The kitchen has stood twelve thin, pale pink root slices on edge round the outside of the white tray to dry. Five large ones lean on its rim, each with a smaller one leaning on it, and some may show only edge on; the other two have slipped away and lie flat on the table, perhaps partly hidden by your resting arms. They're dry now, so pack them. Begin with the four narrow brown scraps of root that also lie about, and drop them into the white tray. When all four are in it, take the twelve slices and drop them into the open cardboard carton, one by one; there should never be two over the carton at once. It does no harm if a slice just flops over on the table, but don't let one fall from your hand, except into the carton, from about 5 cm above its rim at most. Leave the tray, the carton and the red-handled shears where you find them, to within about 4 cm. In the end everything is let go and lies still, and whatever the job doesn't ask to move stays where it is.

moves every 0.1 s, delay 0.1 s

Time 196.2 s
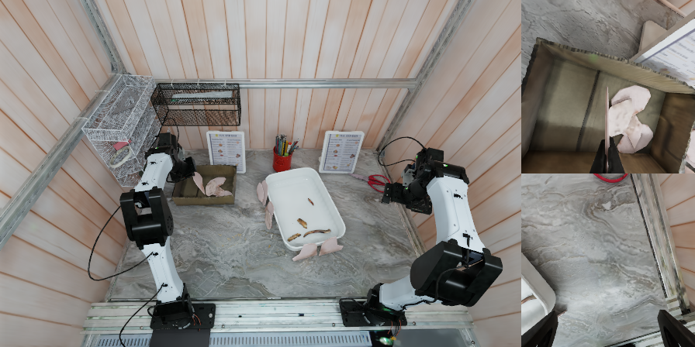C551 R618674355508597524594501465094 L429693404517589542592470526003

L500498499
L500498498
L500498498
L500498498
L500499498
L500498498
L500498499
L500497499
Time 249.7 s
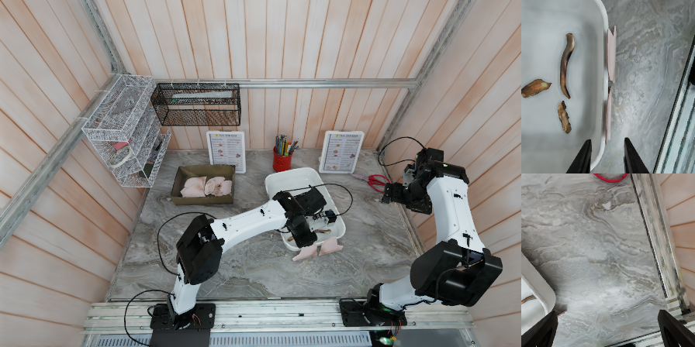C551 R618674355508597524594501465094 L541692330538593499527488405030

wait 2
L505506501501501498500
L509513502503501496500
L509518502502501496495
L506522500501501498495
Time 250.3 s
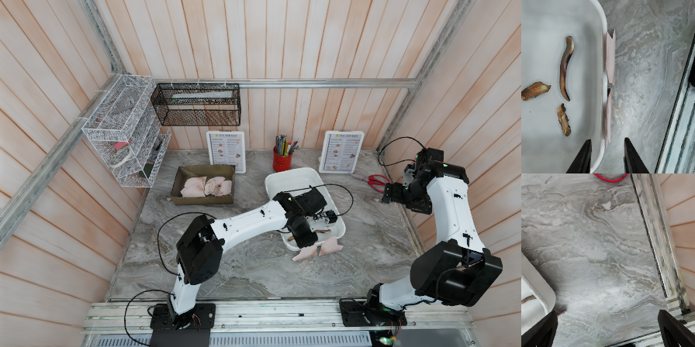C551 R618674355508597524594501465094 L542693330539592499527488404029

L502520499500500500494
L499519498499500502500
L498515497
L498512498
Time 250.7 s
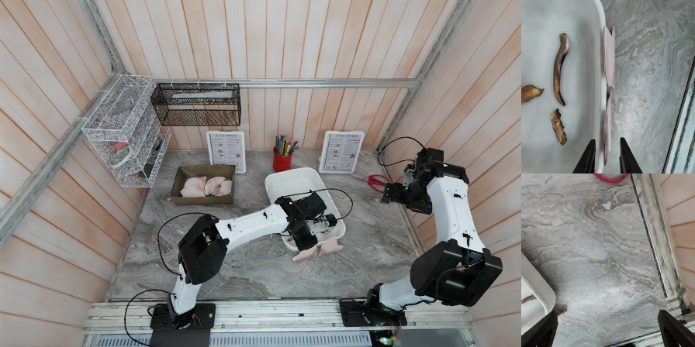C551 R618674355508597524594501465094 L543698330539592499526488404022

L498509499
L498508499
L497508500
L498507500
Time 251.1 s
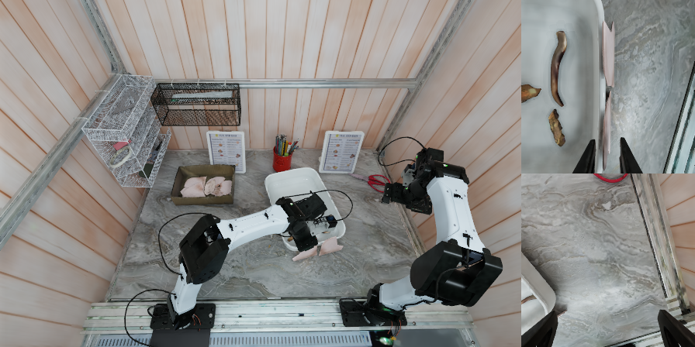C551 R618674355508597524594501465094 L543699329538592498526488404022

L499504500
hold
hold
hold
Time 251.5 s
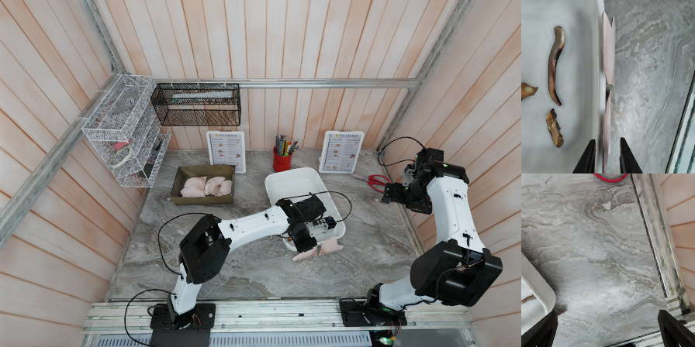C551 R618674355508597524594501465094 L543700329538592498526488404022

L499500501500500500478
L499500500500500500478
L499500500500500500492
hold
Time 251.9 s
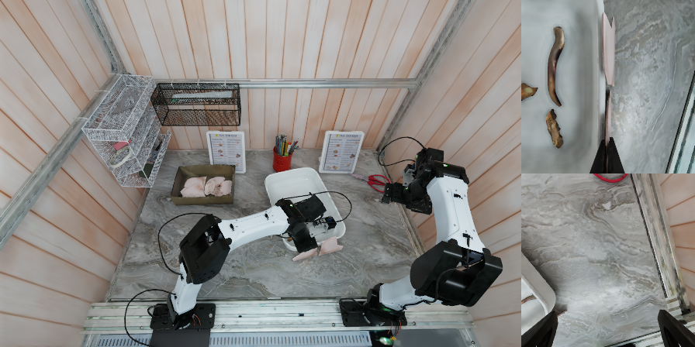C551 R618674355508597524594501465094 L543700329538592498526487404003

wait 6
L492487496500499503497
L484474492500498507497
L481459488500499507497
L480444485500500507497
L483424486502500501497
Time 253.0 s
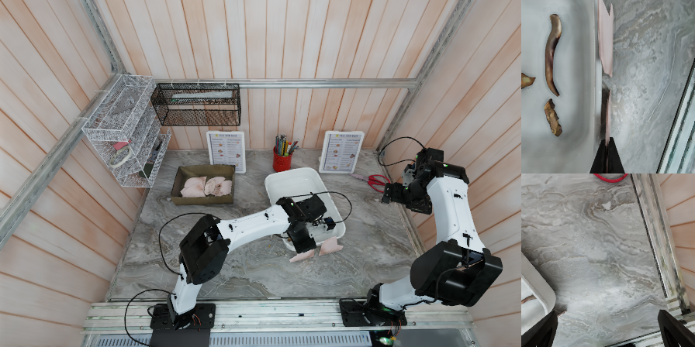C551 R618674355508597524594501465094 L540698327533594496526487404003

L483410487504500498497
L469418504503494494497
L455433521501488491497
L443458538500483490497
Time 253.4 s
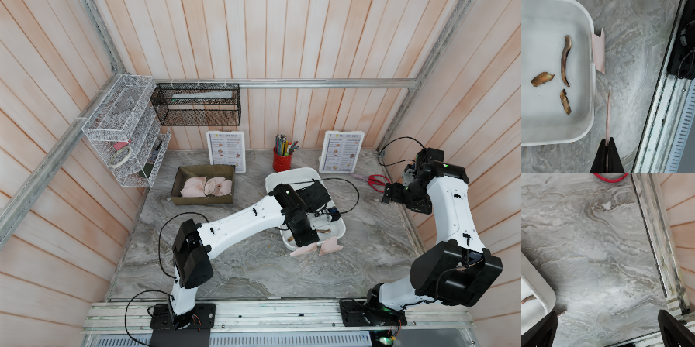C551 R618674355508597524594501465094 L537676326537593500526489404003

L440474553500479489497
L441486552500480490497
L446487550500482489497
L447485548501483488497
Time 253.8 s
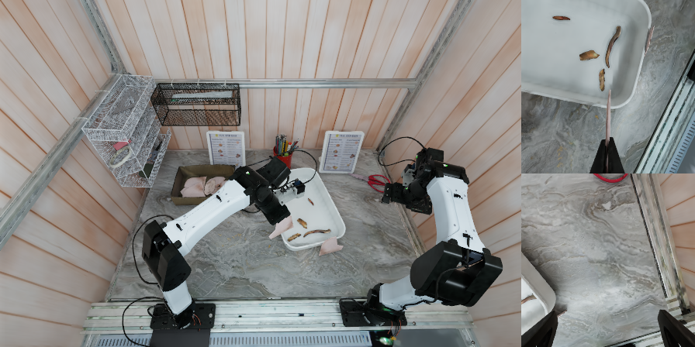C551 R618674355508597524594501465094 L513672345541591509552485416003

L446483548502483488497
L446482549503483488497
L447481550504484489497
L446482550504484490497
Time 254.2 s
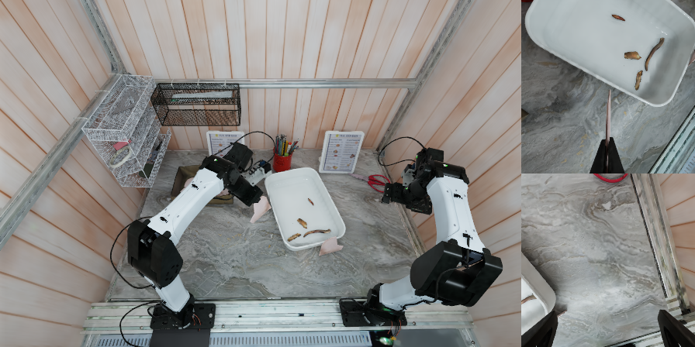C551 R618674355508597524594501465094 L496671360544588517567479429003

L446484551503484490497
L446487550501484491497
L446491549499483491497
L446491548498483491497
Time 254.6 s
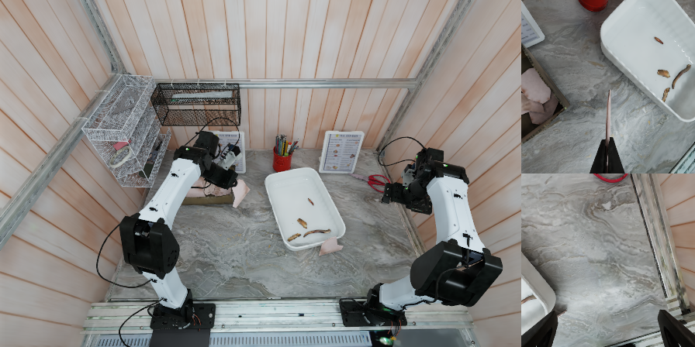C551 R618674355508597524594501465094 L475671376545585527580474446003

L446490547498482491497
L446491547499482491497
L447493545498482491497
L452504540496483492497
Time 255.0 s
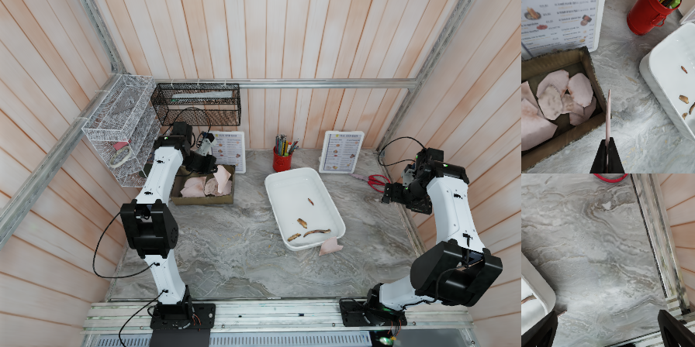C551 R618674355508597524594501465094 L456671393544583535588469464003

L456513536494484492497
L464530524490487493497
L470540517488490494497
L482540512489494495497
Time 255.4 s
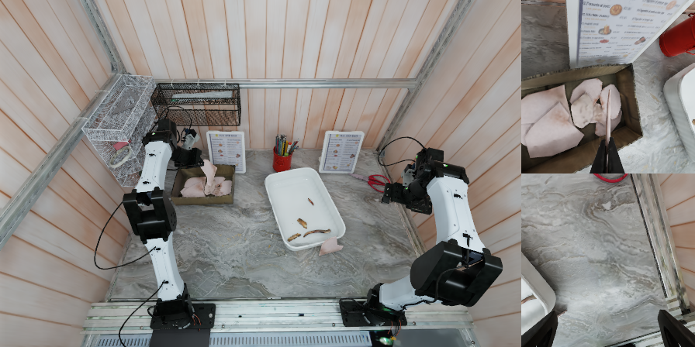C551 R618674355508597524594501465094 L440680405541583537591463482003

L491535512492496496497
L497516509497498496497
L499500506
L499489506503499498497
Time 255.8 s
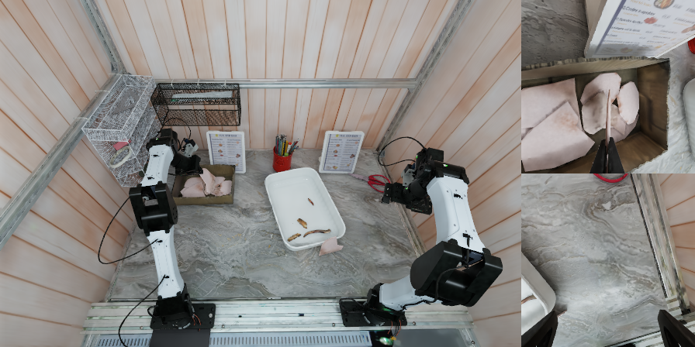C551 R618674355508597524594501465094 L437694407542586528591459490003

L499487506504499498497
L499487506504499498497
L499487505503499498497
L499488505503500498497
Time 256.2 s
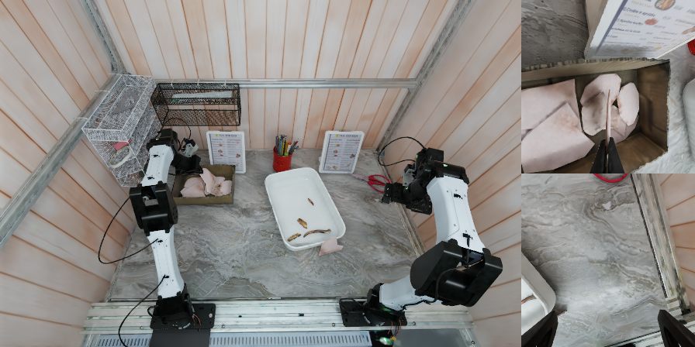C551 R618674355508597524594501465094 L437693407542586529590459490003

L499491503
hold
L501505496
L501506496
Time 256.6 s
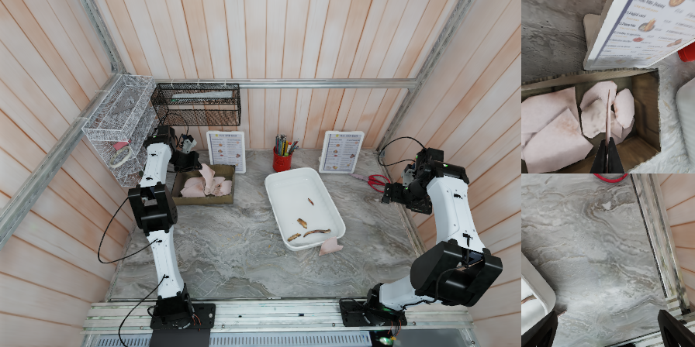C551 R618674355508597524594501465094 L437689409543584533590458488003

L501505498
L501505498
L500504499
L500502499
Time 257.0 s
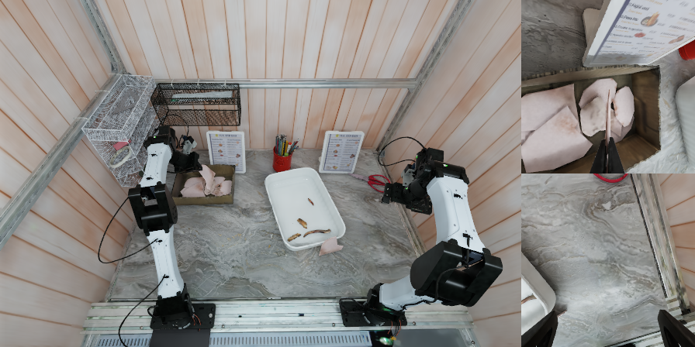C551 R618674355508597524594501465094 L437690409544584531590457489003

hold
hold
L500501500500500501531
L500501500500500501531
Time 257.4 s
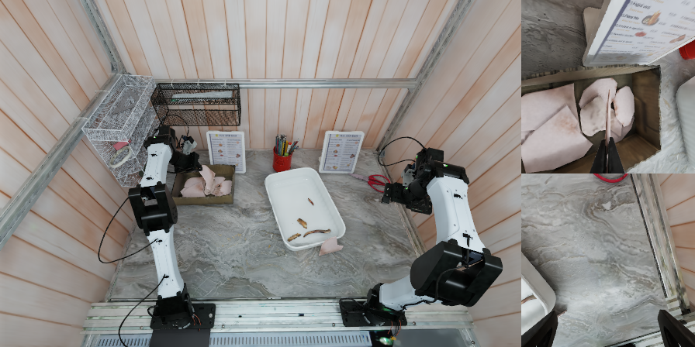C551 R618674355508597524594501465094 L437690409544584531590457489007

L500501500500500501522
hold
hold
hold
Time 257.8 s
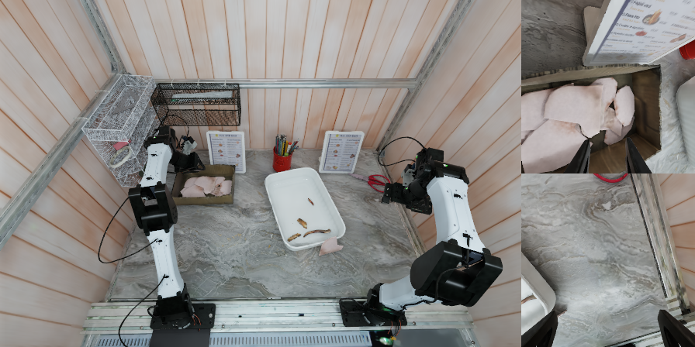C551 R618674355508597524594501465094 L437691408544584531590457489032

L506489498501501503500
L512477496502503505500
L530478489506508507500
L549479484511513509500
